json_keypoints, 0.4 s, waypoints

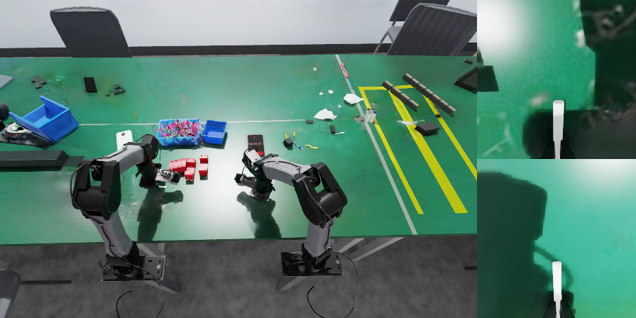R 258 -153 13, 0 -3 -100, 88 -47 2, 5. L 318 279 13, -3 1 -100, -100 6 3, 6. Camera -164 -46 989, 52 -2 -85, -3 -100 0
{"right": {"points": [258.2, -149.5, 133.3, 247.4, -147.6, 13.2, 269.4, -159.3, 13.6]}, "left": {"points": [322.1, 277.9, 133.2, 305.3, 279.5, 13.6, 331.2, 277.9, 12.8]}}

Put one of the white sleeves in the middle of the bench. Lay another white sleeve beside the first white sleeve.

{"right": {"points": [245.7, -144.6, 156.4, 241.0, -135.0, 36.3, 259.3, -147.1, 36.7]}, "left": {"points": [312.3, 279.6, 153.2, 305.0, 278.4, 32.8, 327.9, 279.6, 33.6]}}
